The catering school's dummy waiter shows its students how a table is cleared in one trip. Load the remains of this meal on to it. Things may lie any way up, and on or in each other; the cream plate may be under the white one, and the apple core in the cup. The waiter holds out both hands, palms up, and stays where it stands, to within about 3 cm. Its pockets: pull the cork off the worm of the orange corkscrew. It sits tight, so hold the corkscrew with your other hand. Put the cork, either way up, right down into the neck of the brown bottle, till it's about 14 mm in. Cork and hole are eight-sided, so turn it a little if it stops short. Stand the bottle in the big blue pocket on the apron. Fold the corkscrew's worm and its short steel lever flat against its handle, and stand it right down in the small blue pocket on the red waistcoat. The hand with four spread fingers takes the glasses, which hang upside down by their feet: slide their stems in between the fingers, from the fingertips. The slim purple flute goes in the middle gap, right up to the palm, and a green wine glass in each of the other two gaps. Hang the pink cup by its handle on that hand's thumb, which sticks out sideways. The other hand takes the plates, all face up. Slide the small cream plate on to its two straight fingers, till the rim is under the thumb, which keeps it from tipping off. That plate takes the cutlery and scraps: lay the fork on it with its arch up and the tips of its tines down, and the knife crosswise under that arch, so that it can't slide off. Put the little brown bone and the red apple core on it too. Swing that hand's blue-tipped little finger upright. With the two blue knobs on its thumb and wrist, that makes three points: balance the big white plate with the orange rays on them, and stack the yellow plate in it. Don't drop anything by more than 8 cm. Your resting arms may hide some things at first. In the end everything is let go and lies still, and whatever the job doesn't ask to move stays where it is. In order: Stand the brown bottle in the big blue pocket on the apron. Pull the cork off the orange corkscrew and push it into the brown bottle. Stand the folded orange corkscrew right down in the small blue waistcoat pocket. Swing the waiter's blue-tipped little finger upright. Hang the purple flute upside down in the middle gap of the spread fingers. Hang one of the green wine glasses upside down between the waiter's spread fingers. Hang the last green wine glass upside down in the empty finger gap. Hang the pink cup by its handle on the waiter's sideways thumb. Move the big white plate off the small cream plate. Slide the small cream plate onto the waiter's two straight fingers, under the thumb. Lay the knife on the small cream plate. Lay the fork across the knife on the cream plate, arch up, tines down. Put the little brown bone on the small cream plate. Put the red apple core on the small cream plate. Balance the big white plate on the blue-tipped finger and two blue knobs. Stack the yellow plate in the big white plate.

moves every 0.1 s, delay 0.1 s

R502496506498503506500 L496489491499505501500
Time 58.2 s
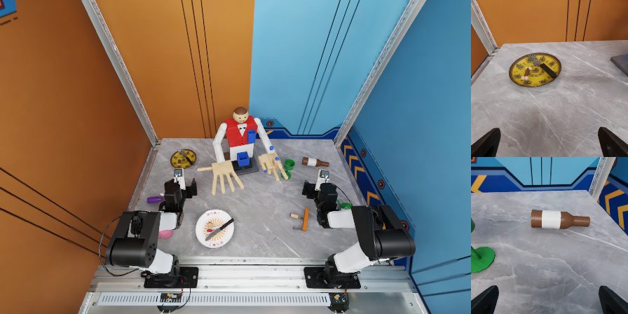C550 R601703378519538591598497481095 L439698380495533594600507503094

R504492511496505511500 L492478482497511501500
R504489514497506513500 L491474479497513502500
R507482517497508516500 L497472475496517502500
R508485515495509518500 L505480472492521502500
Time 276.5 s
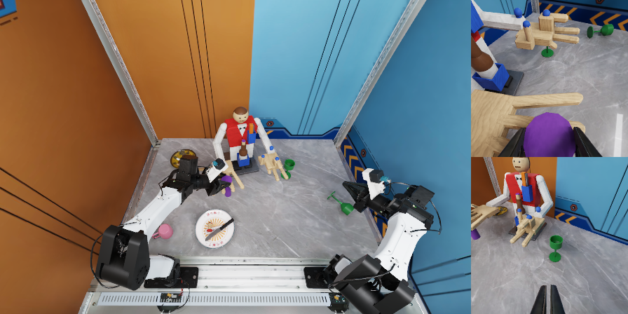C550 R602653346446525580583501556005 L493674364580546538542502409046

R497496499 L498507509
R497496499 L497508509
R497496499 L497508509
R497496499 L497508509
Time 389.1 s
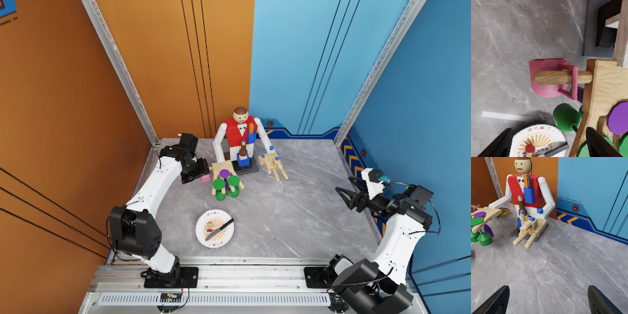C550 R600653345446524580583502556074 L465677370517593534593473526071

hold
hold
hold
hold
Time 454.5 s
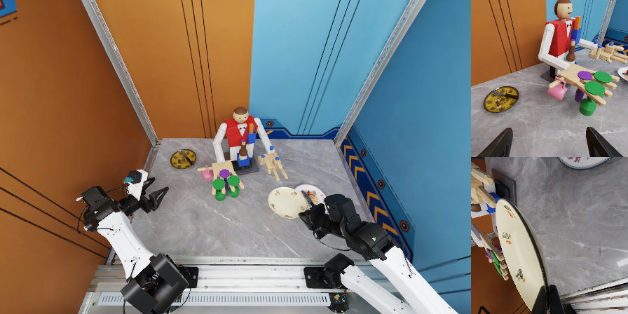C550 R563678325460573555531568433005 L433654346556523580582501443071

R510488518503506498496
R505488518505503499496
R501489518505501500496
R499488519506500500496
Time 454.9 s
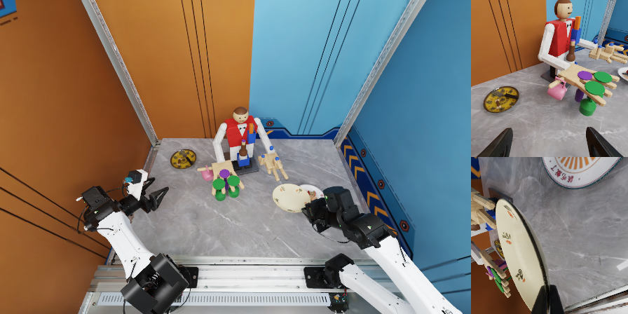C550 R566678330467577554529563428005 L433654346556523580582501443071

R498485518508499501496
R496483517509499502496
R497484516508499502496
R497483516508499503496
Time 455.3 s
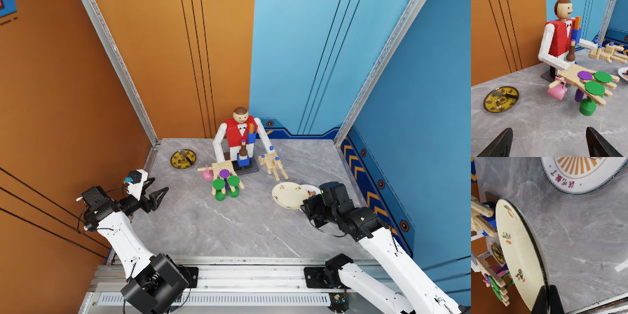C550 R566679334469579553529561427005 L433654346556523580582501443071

R497484516508499502496
R497484512508499502496
R497484509508499503496
R498484507507499503496
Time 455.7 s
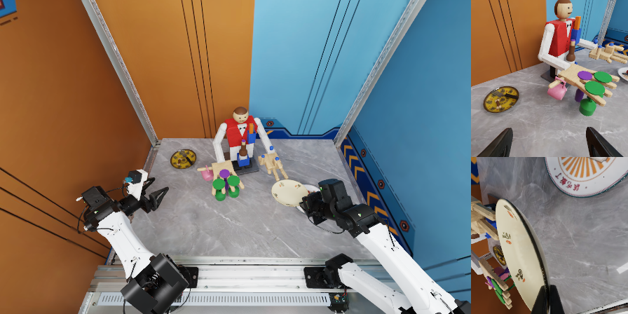C550 R566679336470578554529562427005 L433654346556523580582501443071

R498484506507499502496
R498485506507499502496
R498485506507499502496
R498486506506499502496
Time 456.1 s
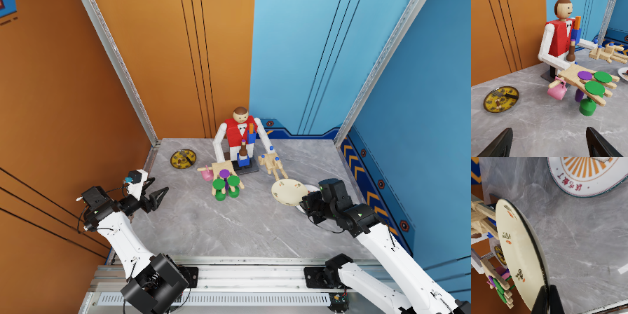C550 R566678337470578555529562427005 L433654346556523580582501443071

R498486506506499502496
R498486505507499502496
R498486505507499502496
R499486505507499502496
R500486505507499502496
R499486505507499502496
R498486505507499502496
R498486505507499502496
R499486505507499502496
R499486505507499502496
R499486505507499502496
R499486505507499502496
R499486505507499502496
R499486505507499502496
R498486505507499502496
R498486505507499502496
R499486505507499502496
R499486505507499502496
R500487505507499502496
R501487504507499501496
R501487504507499501496
R501487504507499501496
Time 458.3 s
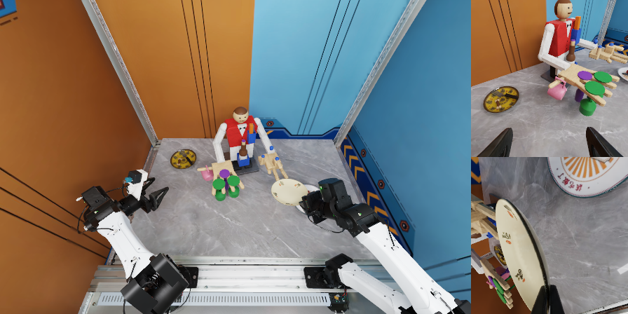C550 R566678337470578555529562427005 L433654346556523580582501443071

R501487504507500501496
R501487504507500501496
R501487504506500501496
R501487504506500501496
R501487504506500501496
R501487504506500501496
R501487504506500501496
R501487504506500501496
R501488503506500501496
R500491503505500501496
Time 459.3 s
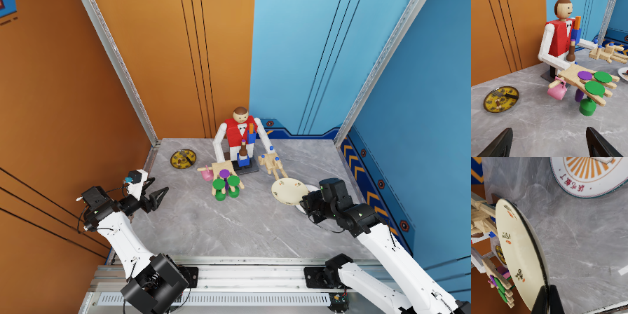C550 R566677337469577556529564429005 L433654346556523580582501443071

R500495503503500501496
R500497503
R500498503
R500498503
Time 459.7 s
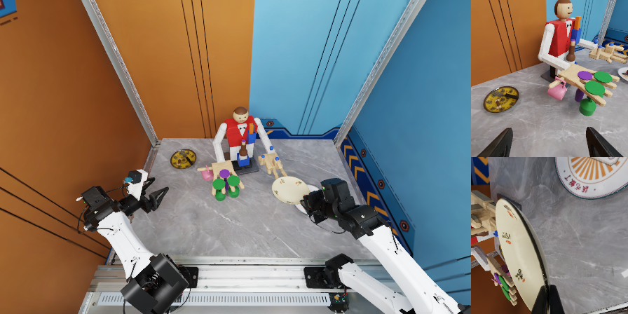C550 R566676337469576558529565430005 L433654346556523580582501443071

R499498502
R499498502
R499498502
R499498502
R499498502
R498498502
R498498502
R499498501
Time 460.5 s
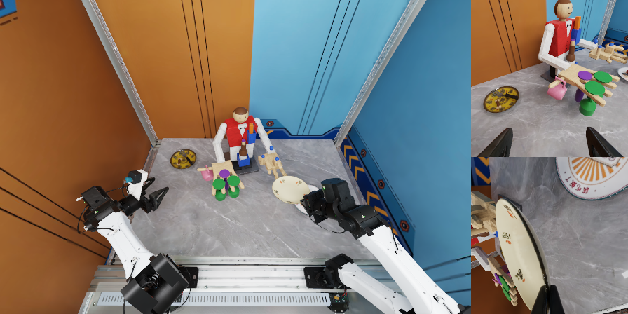C550 R567675337469575558529566430005 L433654346556523580582501443071

R499499501
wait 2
R498499504
R497499506
R497499508
R497499509
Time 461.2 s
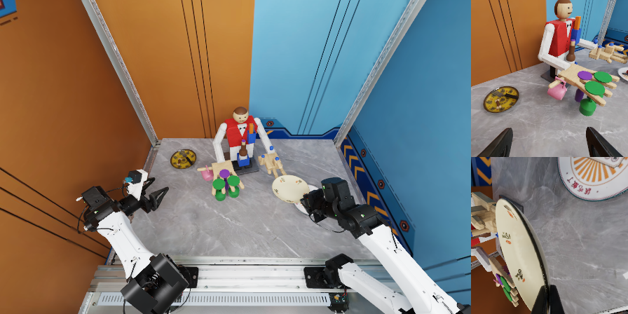C550 R566675338469575559529566431005 L433654346556523580582501443071

R496499509
R496499508
R495499508
R496499509
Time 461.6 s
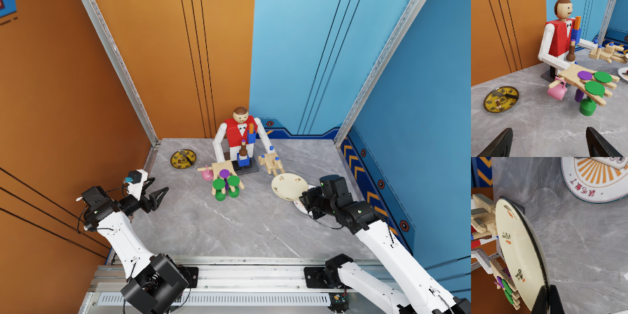C550 R566675341470575559529566430005 L433654346556523580582501443071

R496499509
R496499509
R495499509
R496499508
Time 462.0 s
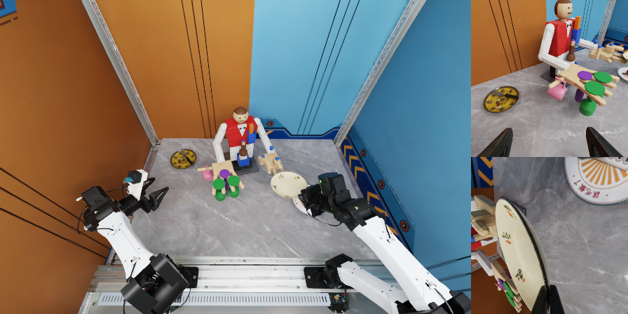C550 R566675343470575559529566430005 L433654346556523580582501443071

R496499509
R496499509
R496499509
R496499509
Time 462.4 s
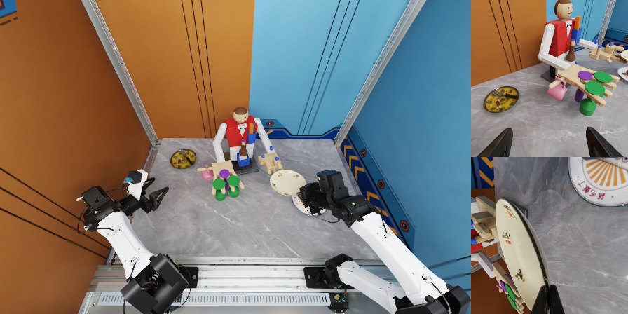C550 R565675346470575559529566430005 L433654346556523580582501443071

R496499509
R495499508
R495499509
R495500509
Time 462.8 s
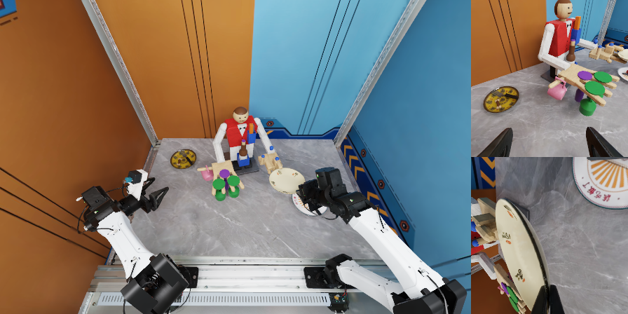C550 R564675348470575559529566430005 L433654346556523580582501443071

R496500509
R496501509502499501496
R496501509
R496501507
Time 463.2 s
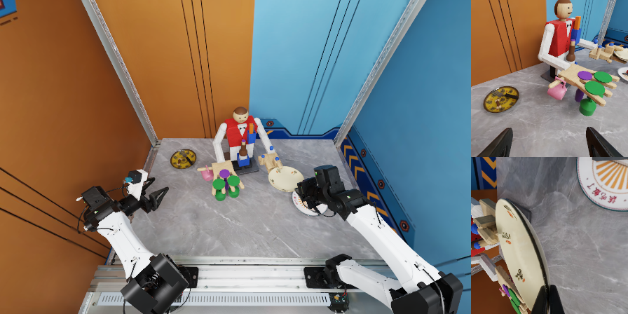C550 R564675351470574559529567431005 L433654346556523580582501443071

R497506505503499501496
R498510503504499502496
R498512502505499502496
R500500500500500500496
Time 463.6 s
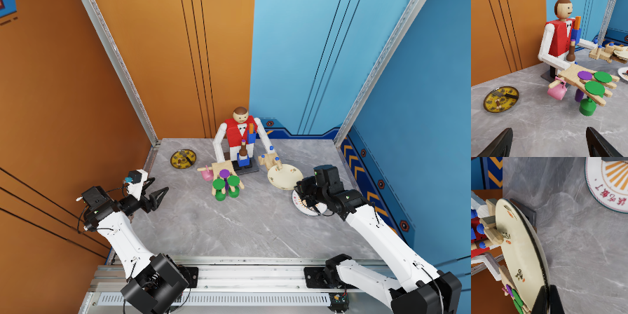C550 R563676352469572562528569434005 L433654346556523580582501443071

R500500500500500500496
hold
R500502500
R500502500
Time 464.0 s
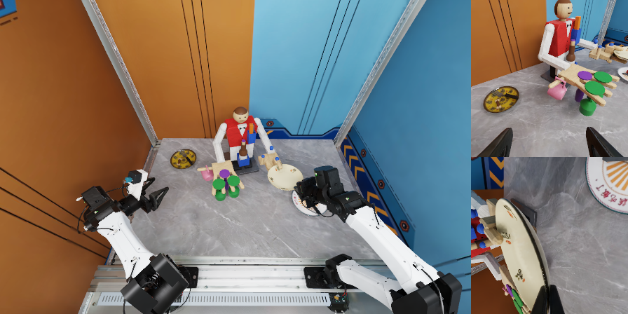C550 R563676352469572562528570434005 L433654346556523580582501443071

R500505500502500501496
R500508499504500501496
R500509499504500501496
R499510499505500501496
R499511500506500502496
R500511499505500501496
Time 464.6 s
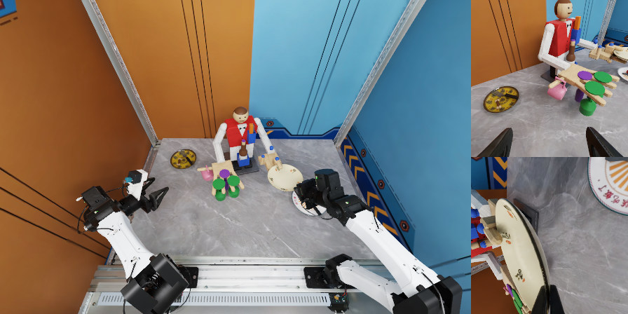C550 R563678352468568565527573437005 L433654346556523580582501443071

R500511499506500501496
R499510500506500501496
R500511499506500501496
R500508500503501501496
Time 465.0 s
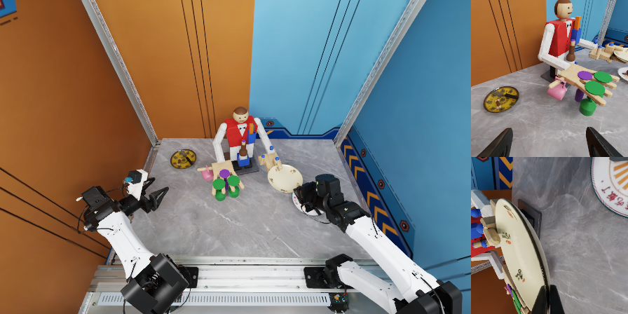C550 R564680352466564569526577442005 L433654346556523580582501443071

R500507500
R500506499
R500506499
R500506499
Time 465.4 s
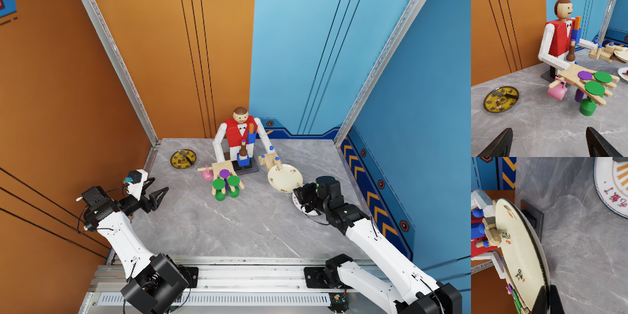C550 R564680353466562571525578443005 L433654346556523580582501443071

R500506499
R500506499
R500506499
R500506499
R500505499
R500505499
R500504499
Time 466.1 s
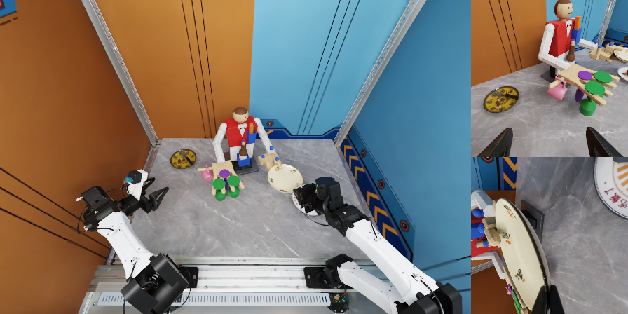C550 R564681353466561571525579444005 L433654346556523580582501443071

R500500500500500500496
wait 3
R500500500500500500514
R500500500500500500511
R500500500500500500508
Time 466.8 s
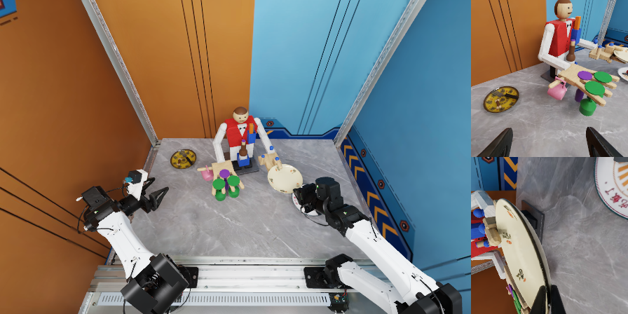C550 R563680353466561572525580445011 L433654346556523580582501443071

R501504497
R501504497
R501503498
R504497490
R507491483
R513482471
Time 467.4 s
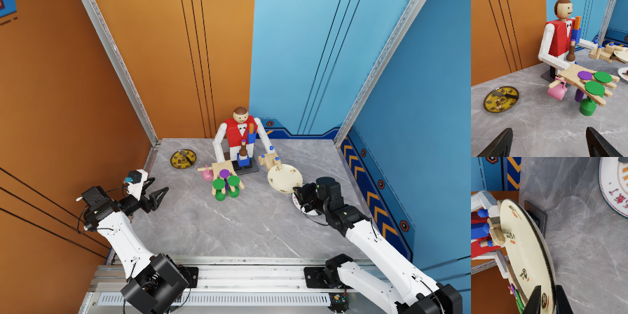C550 R564679353466559573524581446015 L433654346556523580582501443071

R518477462496500499500
R514485469494499498500
R509498479492499497500
R504513486490498496500
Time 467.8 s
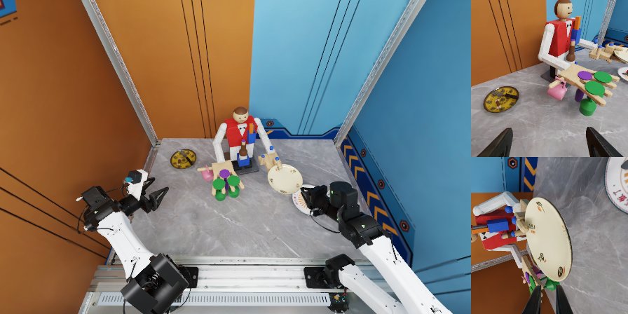C550 R567668346466553578521585452015 L433654346556523580582501443071

R502518489490498496500
R501513490492498497500
R501510491493498498500
R501510492493498498500
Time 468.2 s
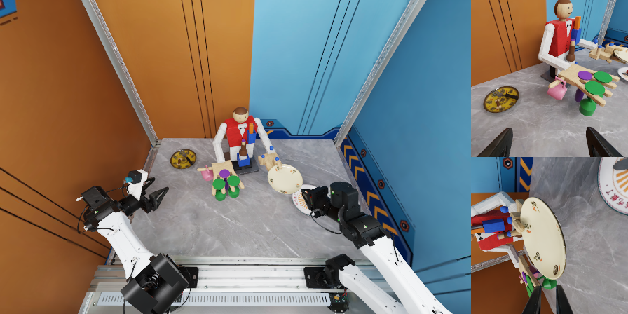C550 R568669345466556576522583449015 L433654346556523580582501443071

R501509492494498498500
R501509492494497498500
R501509492494498498500
R501509492494498498500
R501509492494498498500
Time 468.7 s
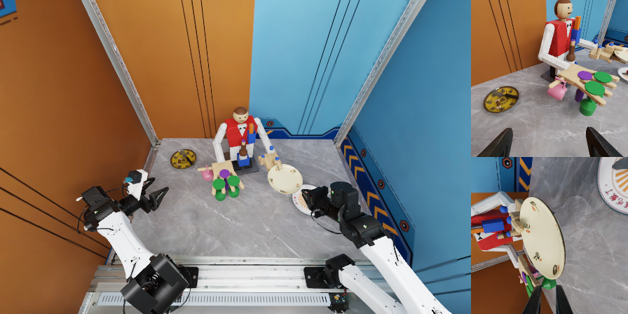C550 R568670345466556576522583449015 L433654346556523580582501443071

R501509492494498498500
R501509492494498498500
R501509492494498498500
R501509492494498498500
R501508493495498498500
R501505495496498498500
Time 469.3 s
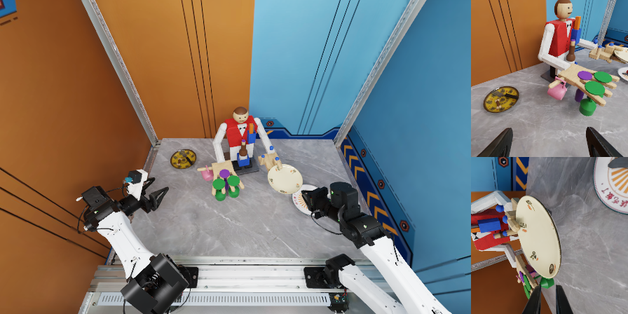C550 R568671343466558574523582447015 L433654346556523580582501443071

R500502497
hold
R500498499
R500498499
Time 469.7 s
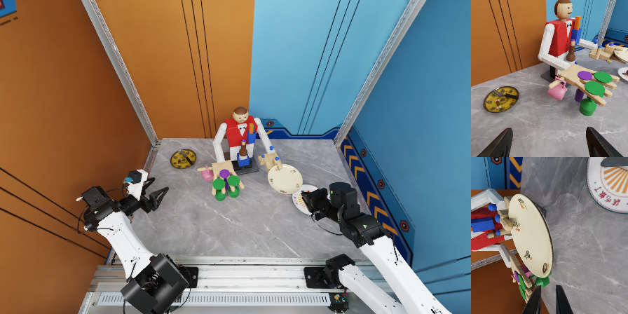C550 R568672343466560572525580445015 L433654346556523580582501443071

R500497500
R500497500
R500497500
R506500501500495494500
R513504502501490487500
R517508502501486482500
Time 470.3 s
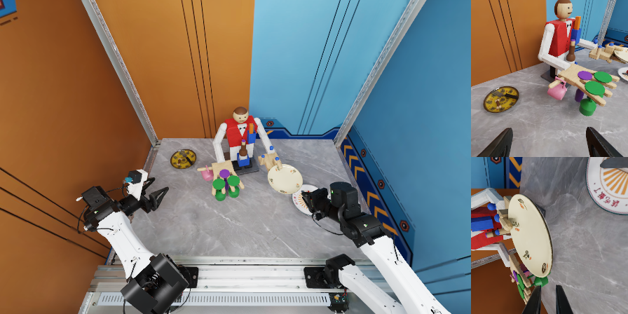C550 R569672343466561572528579445015 L433654346556523580582501443071

R516511499501481480500
R513512498500479479519
R512512498500477479519
R511513498500476479510
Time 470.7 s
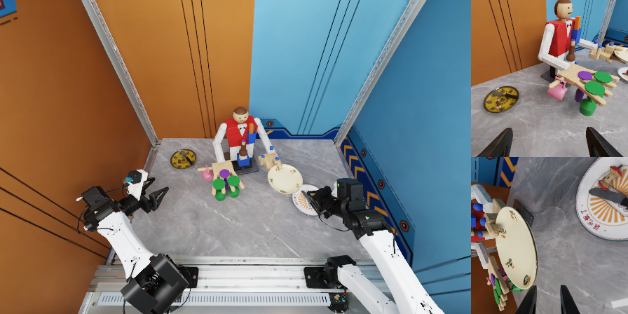C550 R576676344470568567549571450028 L433654346556523580582501443071

R512514498499476479500
R512516499499476479500
R512515500499476480500
R514516501499475481500
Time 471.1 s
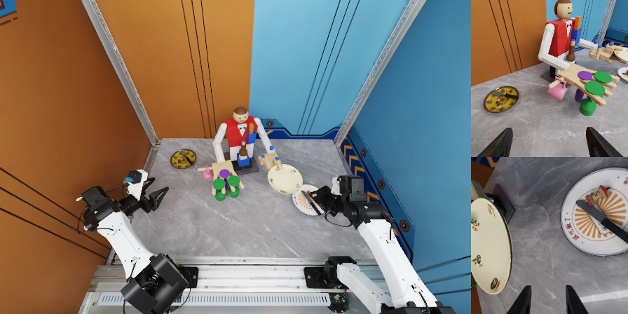C550 R582681345472576559571557460033 L433654346556523580582501443071

R515517502498475481500
R515518503498475482500
R514519504498474482500
R514520505498474483500
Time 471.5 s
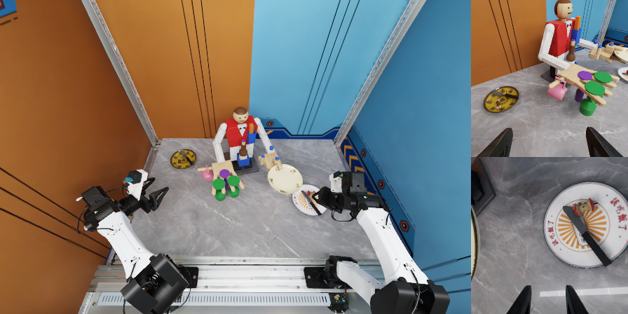C550 R588687347475583551588541475033 L433654346556523580582501443071

R515522506497474484500
R516524506497474484500
R516525506498474484500
R511516504499481488500
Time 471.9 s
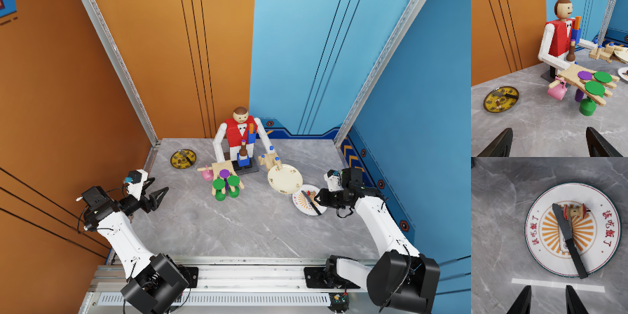C550 R593694349477588541596527496033 L433654346556523580582501443071

R509515505500482490500
R508514505500484491500
R509516505499485491500
R507512504499489493500
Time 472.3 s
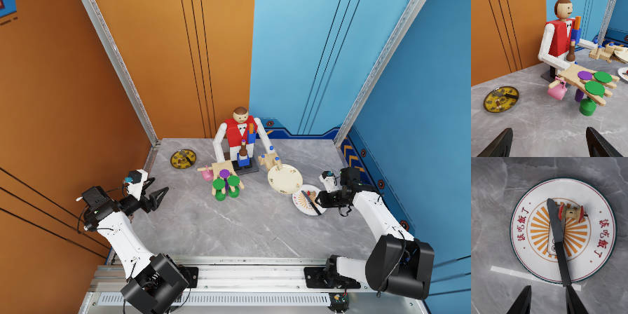C550 R596700351479591536598517513033 L433654346556523580582501443071

R505510503499490494500
R504510502499491495500
R503510502499492495500
R503511501499493495500
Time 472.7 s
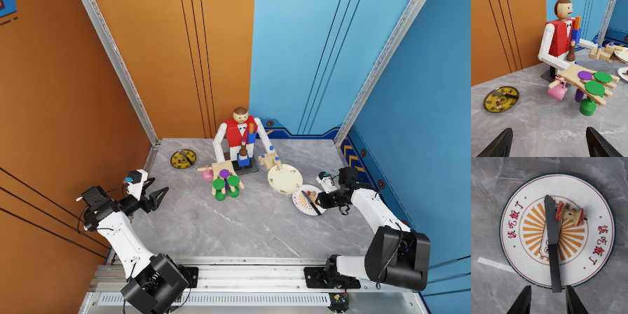C550 R597703352481592533597511523033 L433654346556523580582501443071

R503511500499493495500
R502512499498493496500
R500513497497494497500
R499511496497496498500
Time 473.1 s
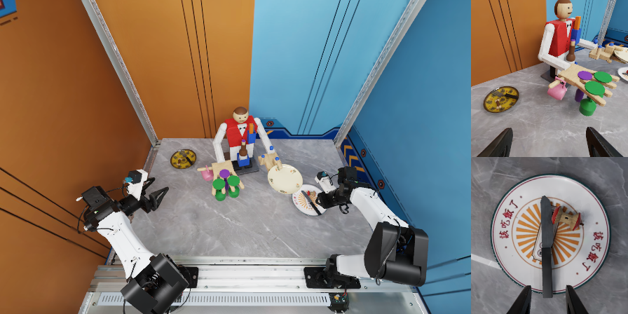C550 R599704353483593533595506530033 L433654346556523580582501443071

R499508495497498499500
R499507494497499500500
R498507493496499500500
R498507493496500500500
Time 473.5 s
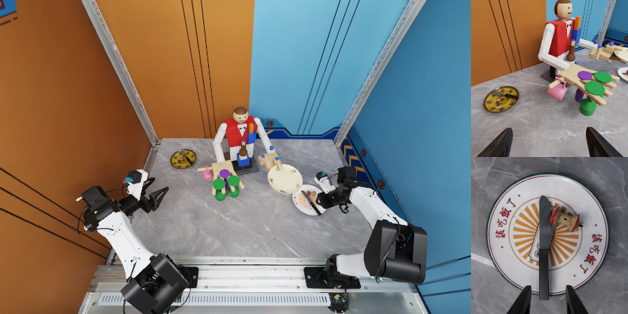C550 R599705354484593533595505532033 L433654346556523580582501443071

R497507493496500501500
R498507493496500501500
R498507493496500501500
R497507493496500501500
R497507493496500501500
R497507493496500501500
R497507493496500501500
R497507493496500501500
R497507493496500501500
R498507494497500501500
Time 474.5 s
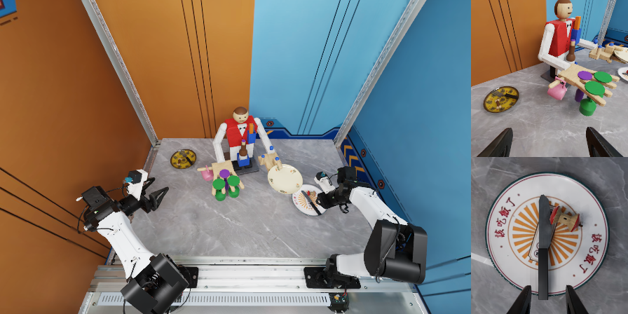C550 R599705354485593533595504532033 L433654346556523580582501443071

R498506494497500501500
R498505494
R498504494
R498504494
R498504494
R498504495
R498504495
R498504495
R498504495
R498504495
R498503496
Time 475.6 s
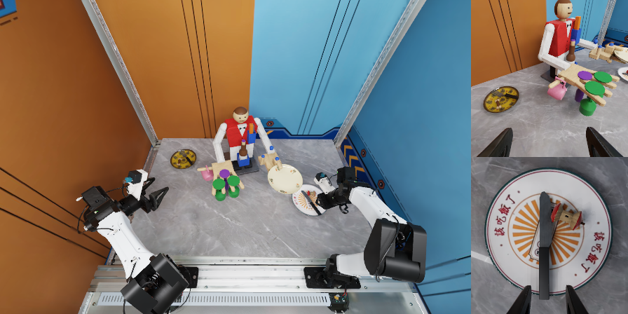C550 R599706353484594531595505532033 L433654346556523580582501443071

R498503496
R499502497
R495511501499500500500
R491518504499500499500
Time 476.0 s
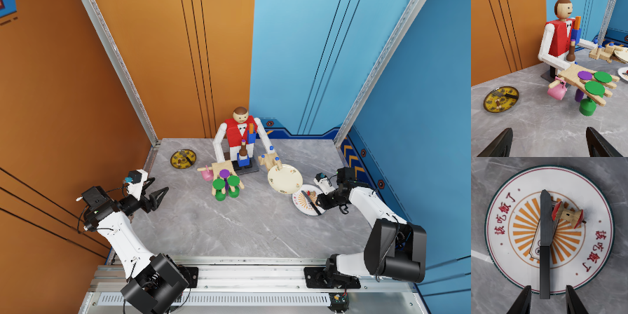C550 R599707353484594531594505532033 L433654346556523580582501443071

R491518505
R495516508
R499512511503503499500
R500512511503502499500
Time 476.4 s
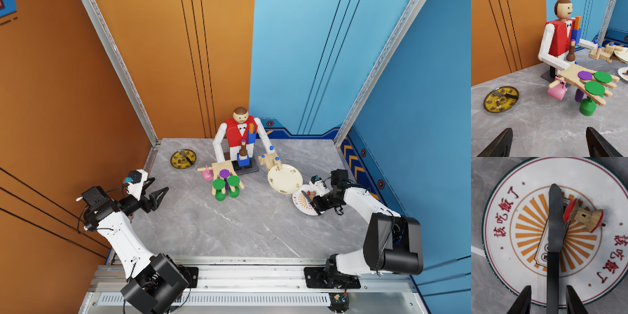C550 R596712353484595528594506534033 L433654346556523580582501443071

R499509508
R500507508
R500507507
R499508506
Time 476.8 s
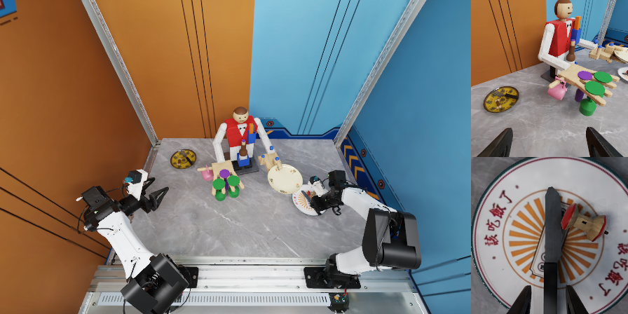C550 R596715355485594529594505533033 L433654346556523580582501443071

R498510505
R498509506
R499507506
R500504504
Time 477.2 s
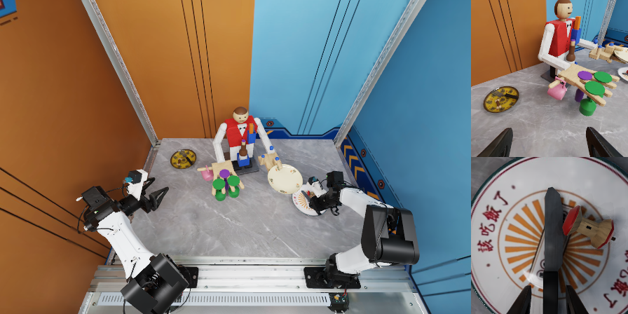C550 R595718355485595529594505534033 L433654346556523580582501443071

R500501503
R500501502
R500500502
R500500502
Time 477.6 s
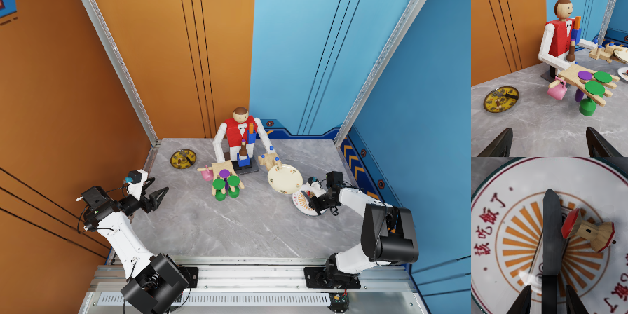C550 R596719356485594529594505533033 L433654346556523580582501443071

hold
hold
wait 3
R500501500500501500467
R500501500500501500467
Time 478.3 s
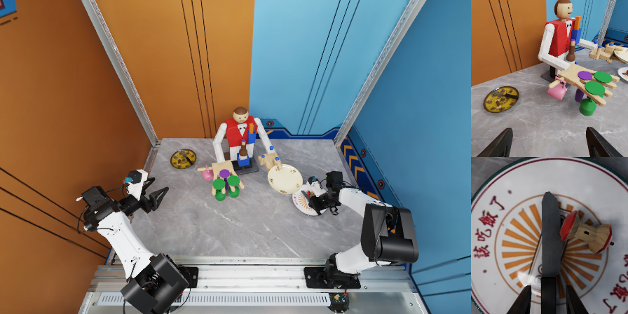C550 R596719356485594530594504533024 L433654346556523580582501443071

R500501500500500500486
R500501499500500500488
R500501499500500500488
R500501499500500500488
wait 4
R501488496
R503476494
R505460490
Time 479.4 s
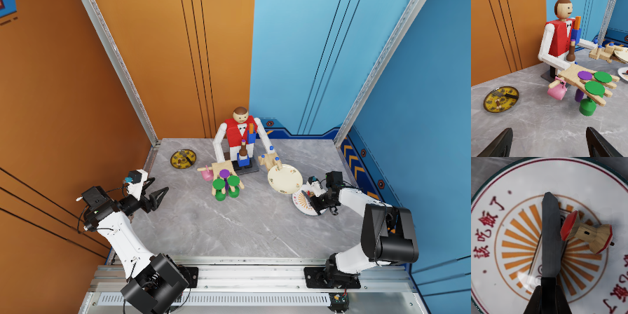C550 R595718356485594530595505532013 L433654346556523580582501443071

R507446491
R506432504502502499490
R504427512501505499490
R497426512499508499490
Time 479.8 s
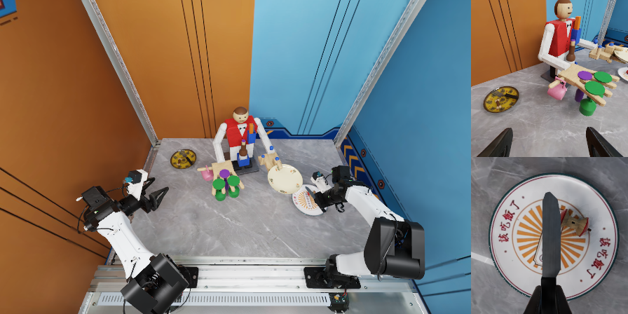C550 R597704356486594532595503531013 L433654346556523580582501443071

R493428507497511499490
R485432497495514499490
R481435492495517498490
R474441488496521498490
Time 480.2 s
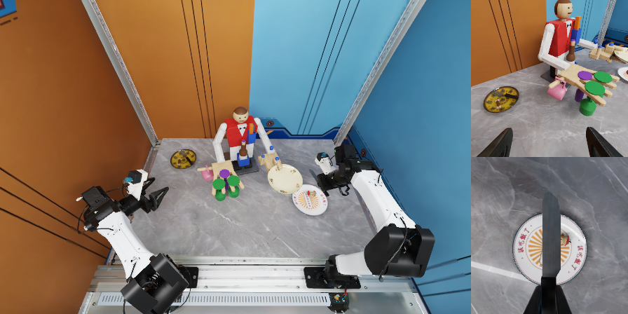C550 R593679362491593537597501523013 L433654346556523580582501443071

R469445487498524498490
R467458489500524499490
R470470492502524499490
R472477495504524499490
